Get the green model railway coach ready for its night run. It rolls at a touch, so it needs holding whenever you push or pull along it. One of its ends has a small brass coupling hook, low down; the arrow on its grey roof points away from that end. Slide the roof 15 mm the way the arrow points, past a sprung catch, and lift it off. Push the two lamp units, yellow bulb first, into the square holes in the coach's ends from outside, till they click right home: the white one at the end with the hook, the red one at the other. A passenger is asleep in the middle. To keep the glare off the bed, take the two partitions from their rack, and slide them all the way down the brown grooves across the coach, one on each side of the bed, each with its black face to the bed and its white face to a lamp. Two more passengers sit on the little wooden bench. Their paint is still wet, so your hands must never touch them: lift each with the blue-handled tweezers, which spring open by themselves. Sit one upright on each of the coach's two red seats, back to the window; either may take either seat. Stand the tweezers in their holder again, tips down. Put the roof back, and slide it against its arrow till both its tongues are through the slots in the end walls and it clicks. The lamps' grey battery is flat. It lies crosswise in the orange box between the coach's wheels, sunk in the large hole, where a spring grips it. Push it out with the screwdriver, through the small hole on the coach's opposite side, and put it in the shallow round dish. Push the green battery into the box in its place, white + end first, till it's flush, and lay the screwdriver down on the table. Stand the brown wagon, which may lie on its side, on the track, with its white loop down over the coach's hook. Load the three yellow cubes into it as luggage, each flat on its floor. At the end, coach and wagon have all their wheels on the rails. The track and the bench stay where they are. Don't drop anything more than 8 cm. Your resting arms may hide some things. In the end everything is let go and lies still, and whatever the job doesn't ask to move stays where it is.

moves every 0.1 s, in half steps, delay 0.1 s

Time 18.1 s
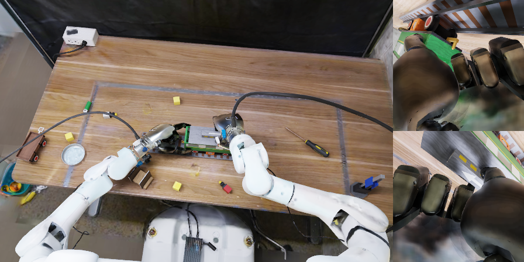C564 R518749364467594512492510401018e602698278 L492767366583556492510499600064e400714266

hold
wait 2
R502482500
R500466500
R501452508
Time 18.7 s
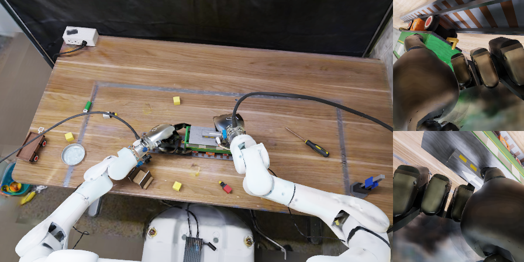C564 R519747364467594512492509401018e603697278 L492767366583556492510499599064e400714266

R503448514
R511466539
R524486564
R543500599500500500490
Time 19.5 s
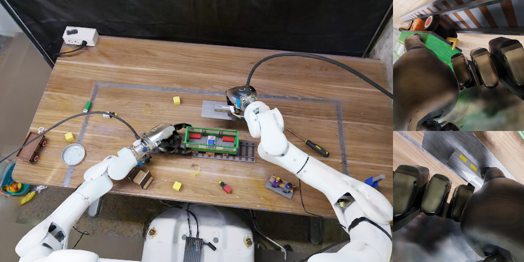C564 R531745391467594512492509401018e602693284 L492767366583556492510499599064e400714266

R502606520
R492628497
R489634487494498501490
R487602487494498501490
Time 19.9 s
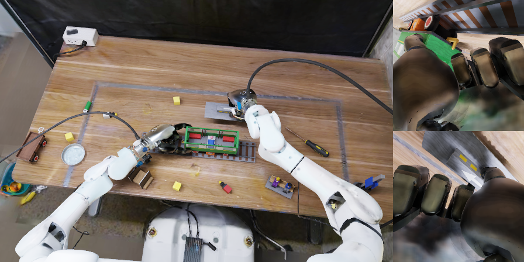C564 R533765395467594513491510401018e598697283 L492767366583556492510499599064e400714266

R487572487
R487534493
R487512493
R487504493
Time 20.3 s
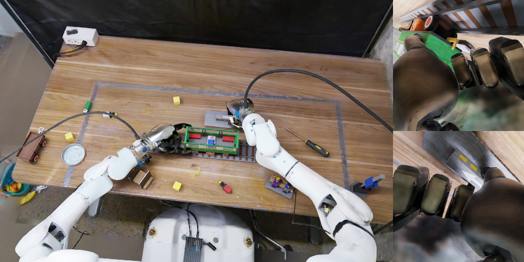C564 R533774394468594511491509401018e595701283 L492767366583556492510499599064e400714266

R488502495
R488502495
R488502495
R490502495
R494502497
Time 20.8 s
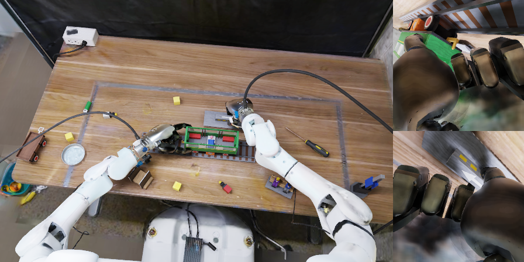C564 R532774394467594511492508401018e595701283 L492767366583556492510499599064e400714266

R496502496
hold
hold
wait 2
R500500500500500500523
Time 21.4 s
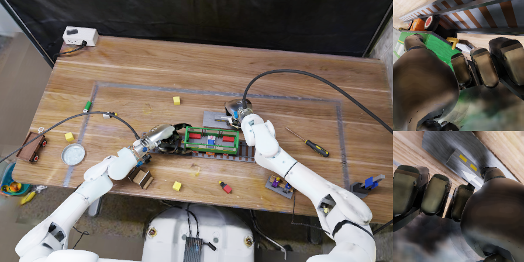C564 R532774394467594511492508401018e595701283 L492767366583556492510499599064e400714266

R500500500500500500523
R500500500500500500515
hold
hold
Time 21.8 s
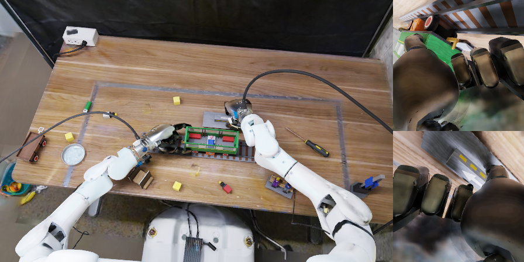C564 R531774394467594510492508401035e595701283 L492767366582556492510499599064e400714266

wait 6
R500472500
R500446500
R504402506503498514500
R507376511504498526500
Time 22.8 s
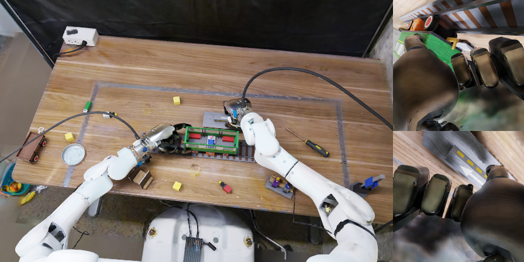C564 R529766392463592509493506400035e598699282 L492767366582556492510499599064e400714266

R516378503507502530500
R513394487505506532500
R510430453502514528500
R510456429500520526500
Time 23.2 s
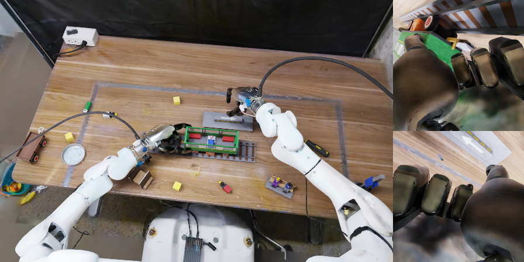C564 R531744390445582514487508401035e606696274 L492767366582556492510499599064e400714266

R505486391496528524500
R505502369496534524500
R498510356494534523500
R495516350490534519500
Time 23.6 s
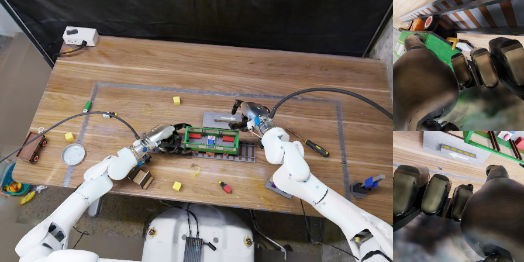C564 R532740369436572527465503407035e610701258 L492767366582556492510499599064e400714266

R495514352489536515500
R491510352487536515500
R486512359487532511500
R484520359483532510500
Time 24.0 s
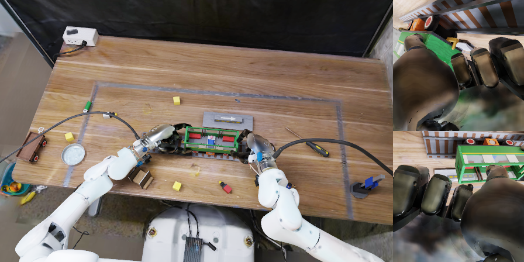C564 R533740345438568538445496417035e604712241 L492767366582556492510499599064e400714266

R487544371478532502500e331600356
R488566364472532498500e334580362
R488602383467526489500e343562383
R486634403462518479500e356546408
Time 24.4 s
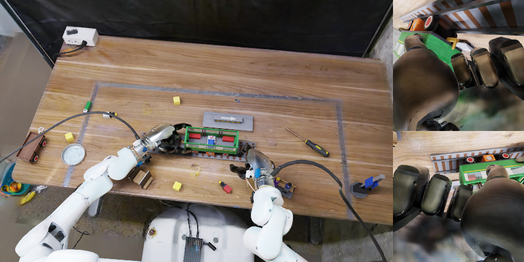C564 R533745333444572541435492424035e587723227 L492767366582556492510499599064e400714266

R484632431464508479500e384530436
R481604464471500486500
R497546492489500493500
R502512502e483502493
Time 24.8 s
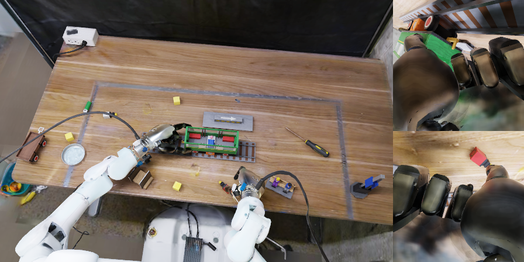C564 R531765324454584528432486428035e571728218 L492767366582556492510499599064e400714266

R502498504e487500493
hold
hold
hold
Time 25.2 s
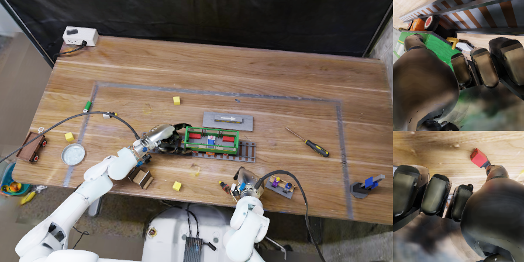C564 R531765325454584528432486428035e569728217 L492767366582556492510499599064e400714266

hold
R498522500500502500500
R492540499
R489544493498502500500e459498467
R491536493e446498458
R493534491496504502500
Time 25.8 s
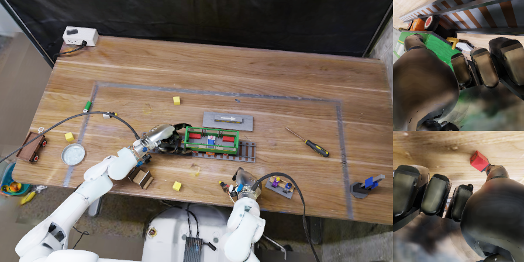C564 R529771326454584530431488429035e566728214 L492767366582556492510499599064e400714266

R495530490
R496522496e468496481
R496518498500502500500e464496479
R496518494
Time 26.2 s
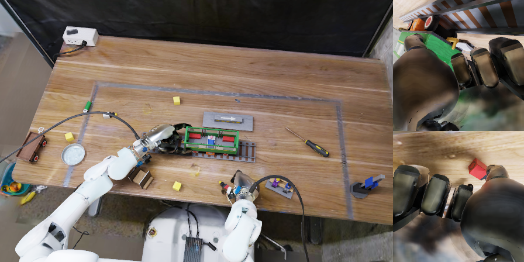C564 R529775325455584530430487430035e561728210 L492767366582556492510499599064e400714266

R497516494
R500512498
R500508500e485498491
R500504498e483498493
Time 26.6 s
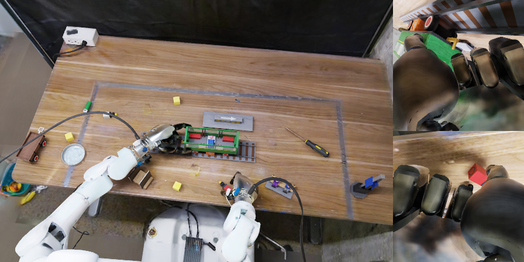C564 R528778325455584530430487430035e558727208 L492767366582556492510499599064e400714266

R500506498498502500470
R500508498500500500470
R498506500500500500490
R500504498498500500493
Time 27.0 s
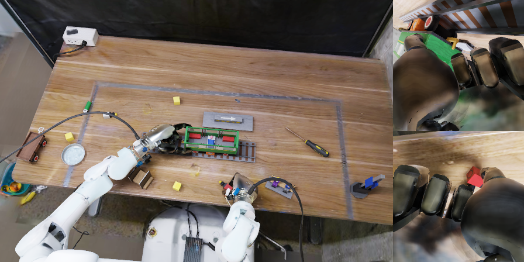C564 R528778325455584530429487430017e557727207 L492767366582556492510499599064e400714266

R500504496498500500493
R498504496498500500493
R498504498
R498504498
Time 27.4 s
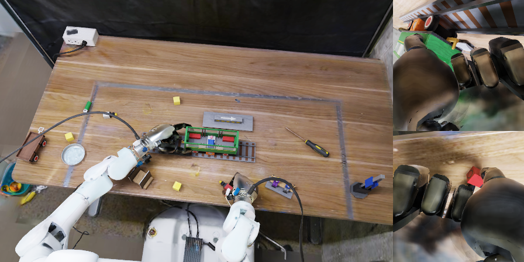C564 R529778325455584530429487430017e557727207 L492767366582556492510499599064e400714266

R500504498
R500504498
R498504498
R498504498
R500504498
R500504496
R500504496
R500478498
R502454500
R515438517502492500490
R531434531506486499490
